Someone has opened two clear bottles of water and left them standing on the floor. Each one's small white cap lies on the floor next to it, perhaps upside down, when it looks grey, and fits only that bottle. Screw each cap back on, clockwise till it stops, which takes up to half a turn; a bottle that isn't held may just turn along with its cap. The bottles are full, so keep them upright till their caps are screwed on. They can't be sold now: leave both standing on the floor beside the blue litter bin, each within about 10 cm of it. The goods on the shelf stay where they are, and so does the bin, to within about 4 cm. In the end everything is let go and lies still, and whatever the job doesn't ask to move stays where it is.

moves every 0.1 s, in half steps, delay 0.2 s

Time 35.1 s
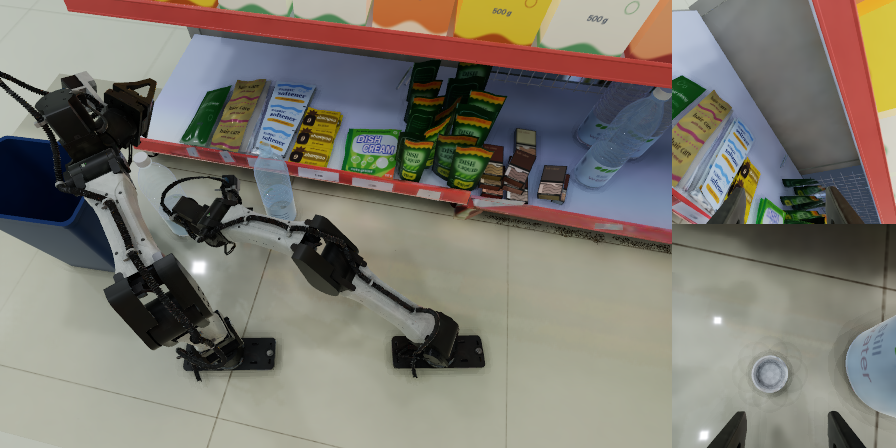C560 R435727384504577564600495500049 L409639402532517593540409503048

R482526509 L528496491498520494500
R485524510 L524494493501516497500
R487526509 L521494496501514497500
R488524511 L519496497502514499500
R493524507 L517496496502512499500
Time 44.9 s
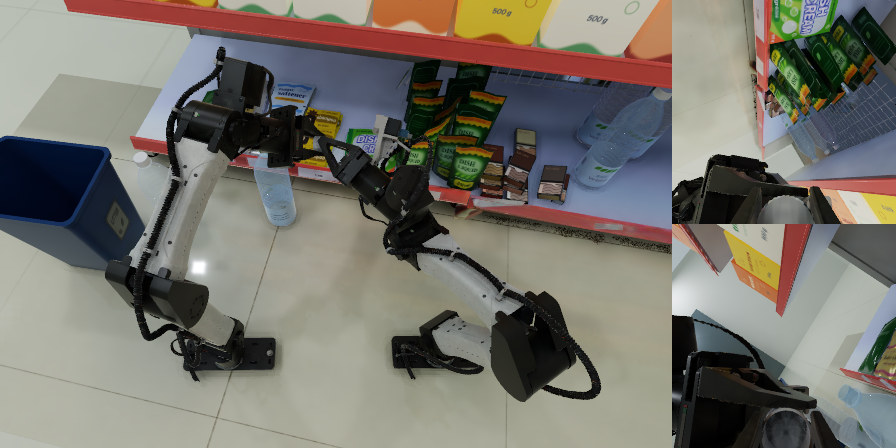C560 R490644375428478566521584550029 L491648376572562531506450586029

L500492500
L500494500
R498504501498500501527
R498506501497500499527
R498506501497500499522
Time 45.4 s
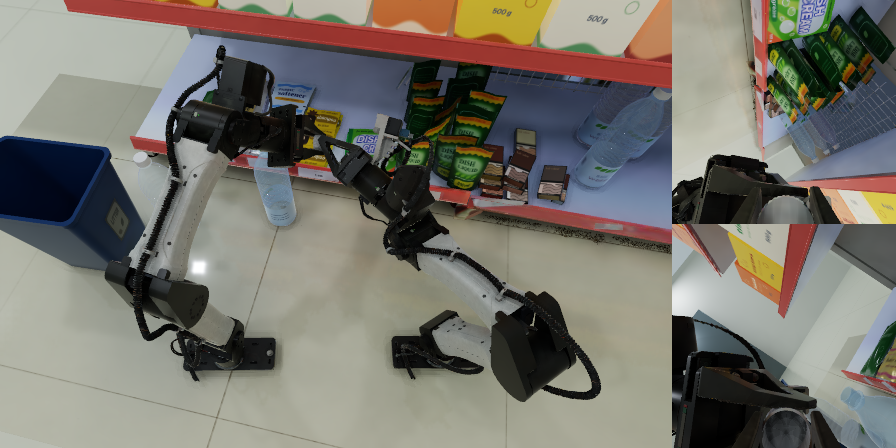C560 R490643375428477565520583551032 L491647376571562532506449586029

R498506501 L500506500
R498506501 L499508498
R498506501 L499508498
R498506501 L500508500
R498506501 L502508499
R503506498 L496506498
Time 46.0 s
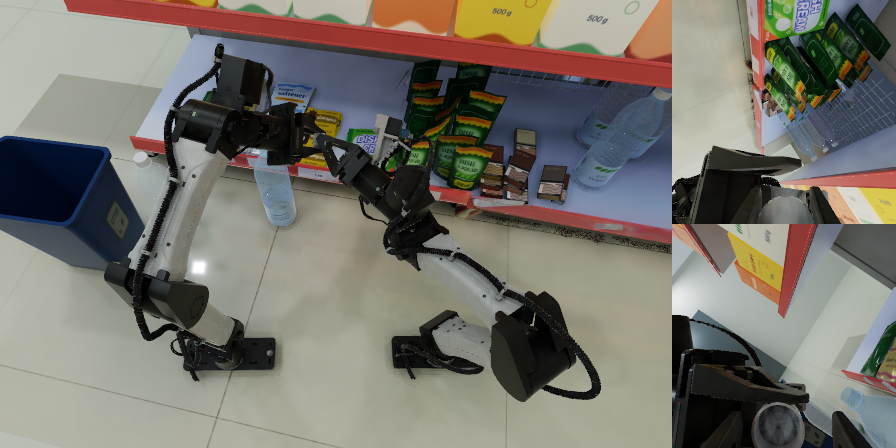C560 R490644375428477565520584551054 L491646376572561533506448585029

R507506493 L491504497
R522508478 L461494492499500503490
R537506466 L433484489502500506490
R539518465504508495500 L413478493515494526490
R529532471507516488500 L415478494530490545490
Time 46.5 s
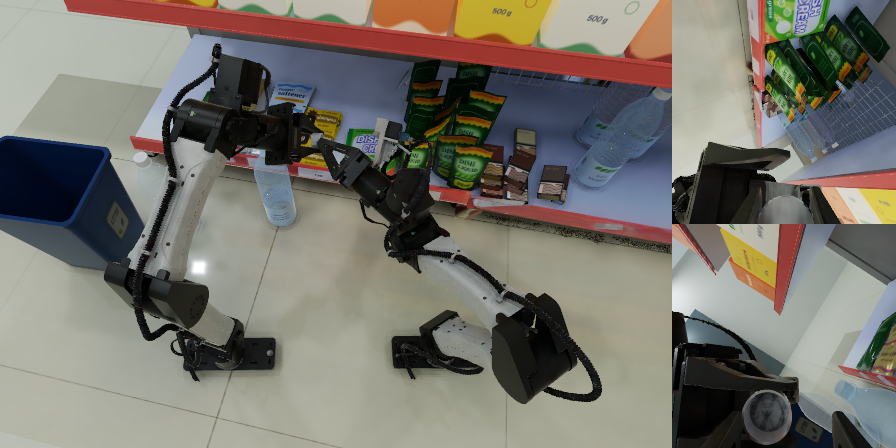C560 R492647373428479567521585549055 L486646377570562535504448585029

R484550506509526477500 L422494502533488564490
R452558539511538466500 L416504508535482578490
R431560558514548457540 L414496512537482584490
R435546568521556455540 L411494518534480588490
R443512562532562457521 L408496525530478593490
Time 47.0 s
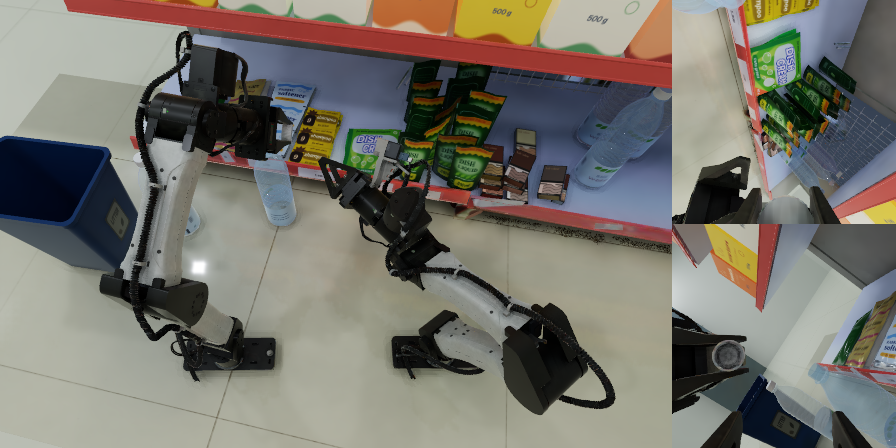C560 R487662373433493574540580544074 L474642379547571552518434573029

R447478554541564461500 L407498530527478595490
R444482542540564459500 L417508534519480600490
R441498530536564457500 L422514535513480602490
R443520512532564450500 L438520529507484604490
R446540495527564446500 L447528521501486603490
